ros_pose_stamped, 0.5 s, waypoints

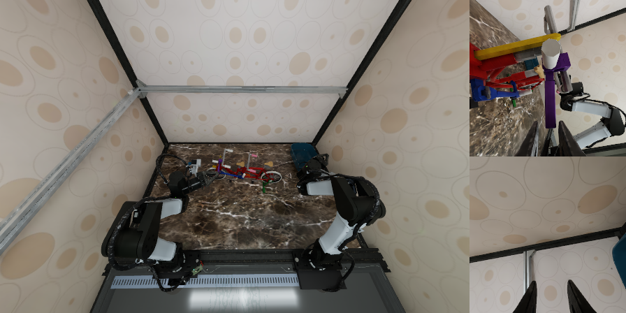R 429 -424 216, 60 -80 8, 25 9 -97, 33. L 333 145 196, 49 -87 -3, -27 -19 94, 21. Camera -55 63 793, 65 -1 -76, -1 -100 1
right_pose: {position: {x: 0.4287, y: -0.4244, z: 0.2163}, orientation: {x: -0.132, y: 0.666, z: -0.662, w: 0.318}}
right_gripper: {position: 0.0326}
left_pose: {position: {x: 0.3334, y: 0.1446, z: 0.1964}, orientation: {x: 0.716, y: 0.064, z: 0.287, w: 0.633}}
left_gripper: {position: 0.0213}

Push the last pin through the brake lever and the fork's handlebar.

right_pose: {position: {x: 0.4289, y: -0.4241, z: 0.2161}, orientation: {x: -0.132, y: 0.666, z: -0.661, w: 0.319}}
right_gripper: {position: 0.0329}
left_pose: {position: {x: 0.3442, y: 0.1358, z: 0.1994}, orientation: {x: 0.712, y: 0.075, z: 0.293, w: 0.633}}
left_gripper: {position: 0.0206}
